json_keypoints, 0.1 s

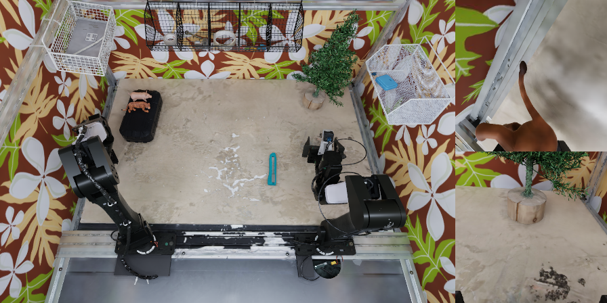R 355 -325 112, 96 -18 -22, -16 -98 10, 91. L 248 508 56, -25 41 -87, 44 -76 -48, 30. Camera -170 25 980, 48 0 -88, 0 -100 0
{"right": {"points": [240.2, -303.9, 138.1, 363.9, -270.5, 105.9, 346.7, -379.3, 117.3]}, "left": {"points": [278.1, 458.7, 160.7, 258.9, 489.7, 43.8, 237.0, 527.1, 67.8]}}

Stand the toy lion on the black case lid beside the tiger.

{"right": {"points": [240.2, -304.0, 138.2, 364.0, -270.7, 106.1, 346.6, -379.6, 117.5]}, "left": {"points": [254.6, 455.8, 186.8, 249.0, 478.2, 68.0, 231.0, 501.4, 77.3]}}
